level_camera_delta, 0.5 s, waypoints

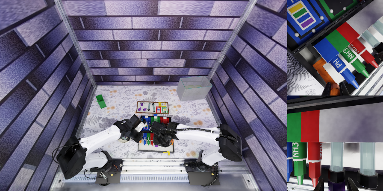R 94 817 260, -24 97 1, 96 23 -16, 31. L -20 803 296, 44 89 8, 72 -30 -62, 14. Camera 886, 0 76 65, 100 0 0

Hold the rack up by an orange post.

R524453520501506499499 L500500500500500500486
